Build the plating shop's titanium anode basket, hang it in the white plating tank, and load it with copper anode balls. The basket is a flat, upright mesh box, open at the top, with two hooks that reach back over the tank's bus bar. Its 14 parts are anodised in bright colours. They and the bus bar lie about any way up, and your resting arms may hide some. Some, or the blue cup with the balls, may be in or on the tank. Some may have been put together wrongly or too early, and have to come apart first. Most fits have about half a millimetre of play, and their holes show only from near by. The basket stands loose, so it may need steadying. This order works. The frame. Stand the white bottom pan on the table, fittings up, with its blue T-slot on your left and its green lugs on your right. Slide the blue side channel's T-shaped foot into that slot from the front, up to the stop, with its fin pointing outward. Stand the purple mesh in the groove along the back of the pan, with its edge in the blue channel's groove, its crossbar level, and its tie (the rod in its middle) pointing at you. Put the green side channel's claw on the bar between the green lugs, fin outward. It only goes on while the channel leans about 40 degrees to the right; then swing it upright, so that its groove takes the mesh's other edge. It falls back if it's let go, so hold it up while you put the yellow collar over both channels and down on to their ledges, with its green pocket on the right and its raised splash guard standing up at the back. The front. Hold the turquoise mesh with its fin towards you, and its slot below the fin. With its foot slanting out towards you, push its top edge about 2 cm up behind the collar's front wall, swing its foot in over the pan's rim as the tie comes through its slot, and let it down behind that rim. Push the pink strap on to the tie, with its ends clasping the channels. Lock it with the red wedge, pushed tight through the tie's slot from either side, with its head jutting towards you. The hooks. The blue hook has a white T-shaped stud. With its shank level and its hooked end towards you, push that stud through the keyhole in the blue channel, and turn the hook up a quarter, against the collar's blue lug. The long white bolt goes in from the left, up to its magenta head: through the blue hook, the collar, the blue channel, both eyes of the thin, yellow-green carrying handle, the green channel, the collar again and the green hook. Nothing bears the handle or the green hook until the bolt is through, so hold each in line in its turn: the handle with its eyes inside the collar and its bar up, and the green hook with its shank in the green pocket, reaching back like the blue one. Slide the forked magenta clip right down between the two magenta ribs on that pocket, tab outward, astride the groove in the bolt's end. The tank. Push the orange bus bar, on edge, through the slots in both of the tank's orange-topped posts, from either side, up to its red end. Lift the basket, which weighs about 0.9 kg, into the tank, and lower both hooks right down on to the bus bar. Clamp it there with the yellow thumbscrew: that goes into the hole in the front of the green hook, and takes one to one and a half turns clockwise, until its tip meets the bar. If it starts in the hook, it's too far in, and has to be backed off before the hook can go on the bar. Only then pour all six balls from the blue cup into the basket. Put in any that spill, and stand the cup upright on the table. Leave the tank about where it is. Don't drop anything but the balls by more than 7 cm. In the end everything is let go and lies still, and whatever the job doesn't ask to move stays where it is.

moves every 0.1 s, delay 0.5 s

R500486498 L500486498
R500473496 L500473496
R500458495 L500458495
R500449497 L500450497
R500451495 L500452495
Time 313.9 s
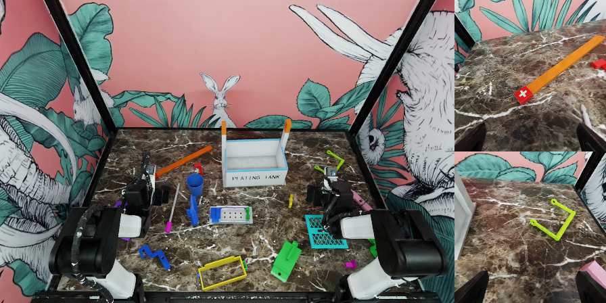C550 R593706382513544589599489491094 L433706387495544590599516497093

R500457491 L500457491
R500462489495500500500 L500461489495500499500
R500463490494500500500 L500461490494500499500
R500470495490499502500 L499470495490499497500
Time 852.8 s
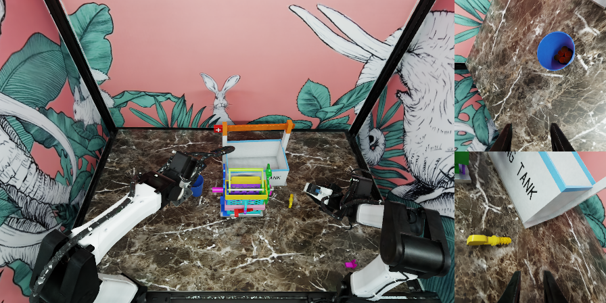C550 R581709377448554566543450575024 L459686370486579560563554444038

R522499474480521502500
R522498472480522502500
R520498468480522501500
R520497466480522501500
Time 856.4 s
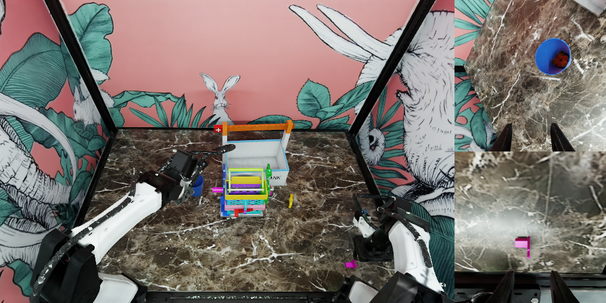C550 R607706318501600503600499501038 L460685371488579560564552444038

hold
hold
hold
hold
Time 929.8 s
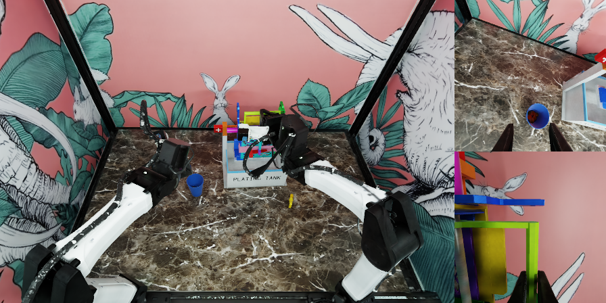C550 R530643411469509595499400509010 L460667380492561579594479526035

R502477499509501504491
R501477499509501504491
R502477499509501504491
R502477499509501504491
R501477499509500504491
R501477499509500504491
R501477499509500504491
R501477499509500504491
R501477499509500504491
R503483504509500505491
R504488509509499505491
R503496509508499505491
R500505507508499504491
R496514505506498504491
R493522504505498503491
R493529505502498502491
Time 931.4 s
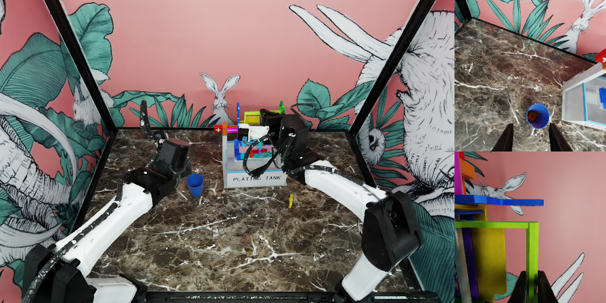C550 R531642411469509595499400509010 L460667380492561579594479526035

R492527505501498501491
R492527506
R492527505501498501491
R493527505502498502491
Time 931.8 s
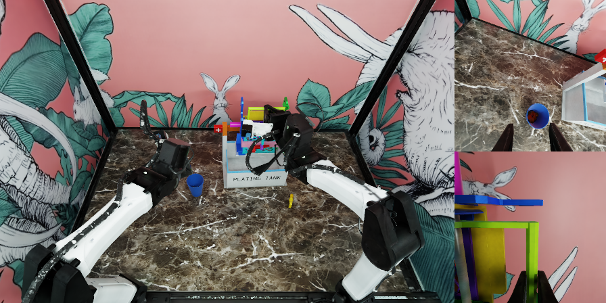C550 R533640412470502595502400503010 L460667380492561579594479526035

R493529505502498502491
R493530505501498501491
R493526505
R493522504
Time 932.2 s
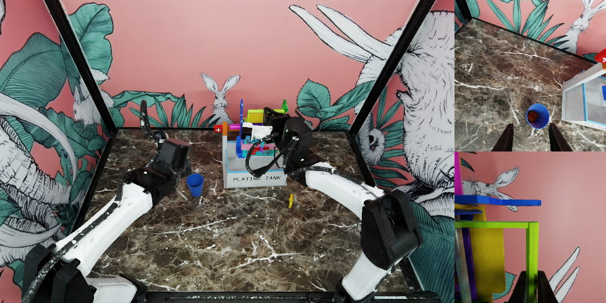C550 R533642412470502595502400503010 L460667380492561579594479526035

R493519503502498502491
R493519503502498502491
R494519503501498502491
R495517503
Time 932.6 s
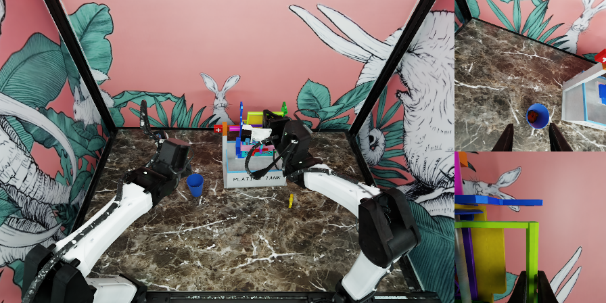C550 R533645413470502595502400502010 L460667380492561579594479526035

R496507502502498502491
R498492500505499503491
R499479499508499505491
R500474499509500505491
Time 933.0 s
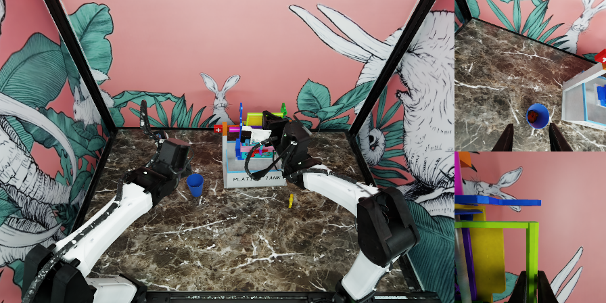C550 R533647413470502595502400503010 L460667380492561579594479526035

R501474499509500505491
R501474499509500504491
R501474499509500504491
R501475499509500504491
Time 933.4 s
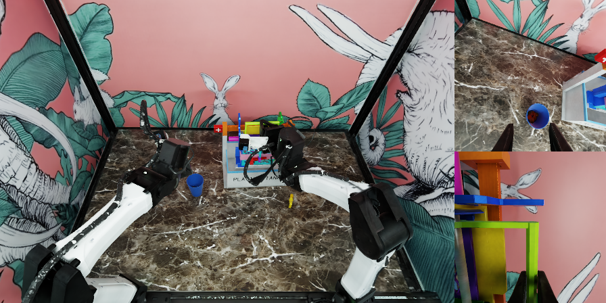C550 R532657414469509595499400509010 L460667380492561579594479526035

R501475499509500504491
R501475499509500504491
R500475499509500504491
R500475499509500504491
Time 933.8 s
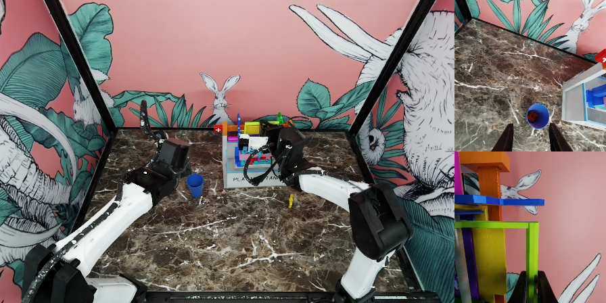C550 R531657414468509594499400509010 L460667380492561579594479526035

R501475499509500504491
R501475500509500504491
R501476499509500504491
R500475499509500504491
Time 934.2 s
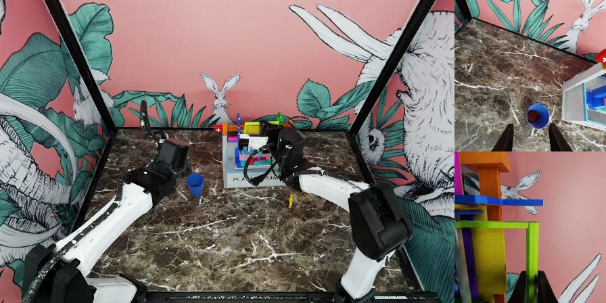C550 R531657414468509594499400509010 L460667380492561579594479526035

R500476499509500504491
R500476499509500504491
R501476500509500504491
R501476500509501504491
